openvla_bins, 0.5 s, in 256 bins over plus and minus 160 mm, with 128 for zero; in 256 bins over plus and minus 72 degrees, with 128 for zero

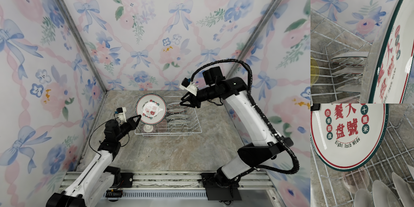R 151 -11 596, -70 26 66, 36 -67 65, 36. L -99 82 669, 62 -52 58, 53 -27 -80, 4. Camera 796, 0 -62 -78

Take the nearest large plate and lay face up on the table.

141 171 117 170 161 93 98 44 121 181 95 121 67 0
